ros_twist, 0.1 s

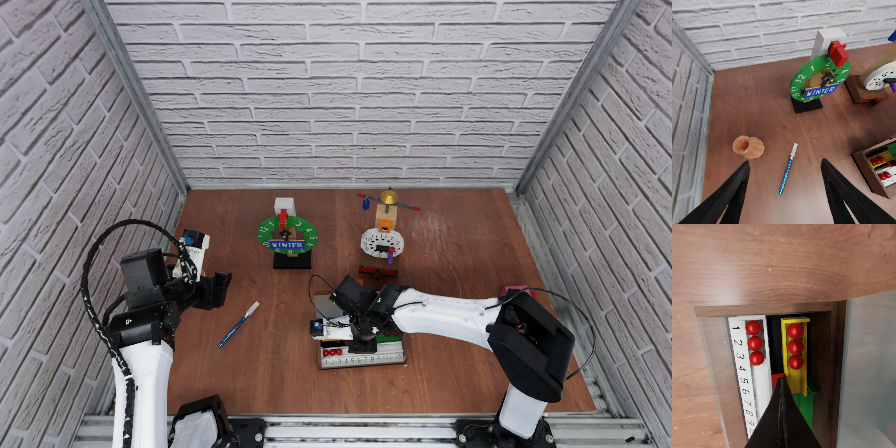R 205 19 51, 10 28 -96, 99 4 11, 0. L 272 319 239, 76 -17 -63, -21 -98 2, 72. Camera -108 50 896, 62 0 -79, 0 -100 0

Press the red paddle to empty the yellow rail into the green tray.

right_twist: {linear: {x: -0.003, y: -0.024, z: 0.100}, angular: {x: 0.02, y: -0.03, z: 0.00}}
right_gripper: {position: 0.001}
left_twist: {linear: {x: 0.000, y: 0.000, z: 0.000}, angular: {x: 0.00, y: 0.00, z: 0.00}}
left_gripper: {position: 0.072}
